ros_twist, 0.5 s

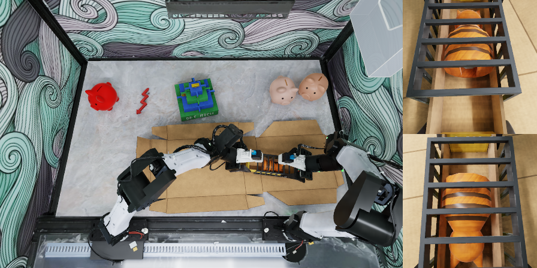R 223 -303 46, 9 61 -79, 99 -15 0, 69. L 240 -168 30, -11 -75 -65, -99 13 2, 55. Camera 39 10 893, 35 0 -94, 0 -100 0

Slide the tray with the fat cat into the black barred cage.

right_twist: {linear: {x: -0.001, y: 0.000, z: -0.001}, angular: {x: 0.00, y: 0.01, z: -0.01}}
right_gripper: {position: 0.028}
left_twist: {linear: {x: -0.001, y: -0.003, z: 0.001}, angular: {x: 0.00, y: 0.00, z: 0.00}}
left_gripper: {position: 0.048}
